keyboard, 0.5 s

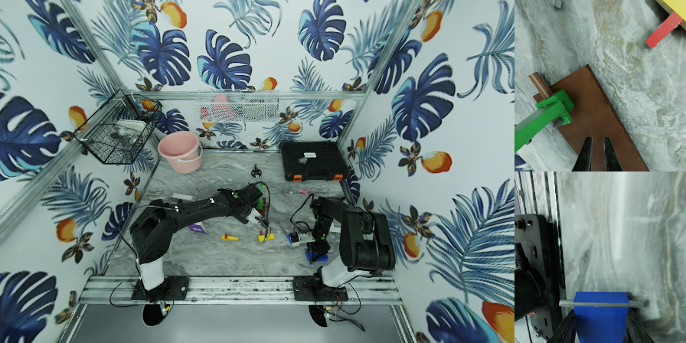R 237 778 179, -17 84 -51, -1 51 86, 44. L -28 746 351, 20 94 29, -55 35 -76, 12. Camera 808, 0 78 63, 100 0 0

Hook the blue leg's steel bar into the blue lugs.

R> a38 r33 w32 i2 e12 l1 x44 L> a19 r52 s33 i16 e3 j7 z8
